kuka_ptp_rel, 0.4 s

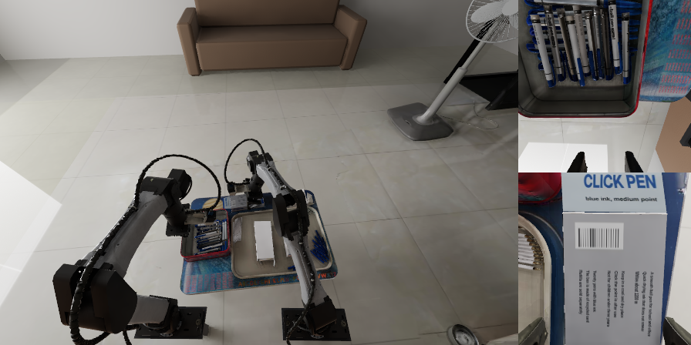R joints 21 149 137 -77 -20 -80, 448 4 40, -11 33 -94, 98 21 -4, 86. L joints -7 85 75 -81 0 73, 242 203 162, -1 0 -100, -99 -17 1, 30. Camera -53 -47 824, 64 0 -76, 1 -100 1

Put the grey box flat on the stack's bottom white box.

R: PTP_REL {A1 0.06, A2 -0.42, A3 -2.67, A4 2.51, A5 0.39, A6 -0.18}
R: GRIP(86.3)
L: GRIP(30.4)
